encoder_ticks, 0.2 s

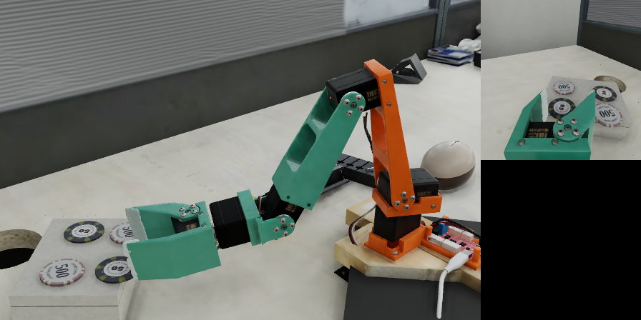R joints -24 10 47 -52 -82, 219 97 66, 90 39 -19, 40 -92 2, 43. Camera 20 499 352, 22 -88 -42, -97 -24 -1
1778,2158,2588,1453,1120,43

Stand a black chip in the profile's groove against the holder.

1775,2148,2574,1456,1113,43
